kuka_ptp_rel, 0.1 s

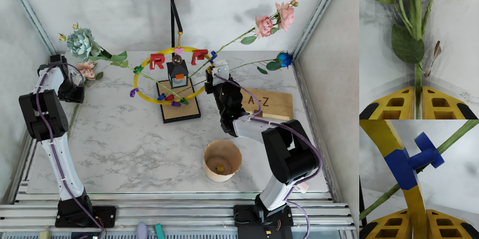R joints 25 99 49 49 12 -7, 477 -141 225, 98 19 -2, 19 -97 13, 10. L joints 16 135 111 -57 3 20, 476 421 13, 15 -2 -99, -11 -99 0, 5. Camera -158 -9 950, 50 -1 -87, -1 -100 1

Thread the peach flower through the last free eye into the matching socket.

R: GRIP(0.0)
L: PTP_REL {A1 0.06, A2 0.01, A3 0.33, A4 -0.60, A5 0.04, A6 0.05}
L: GRIP(0.0)
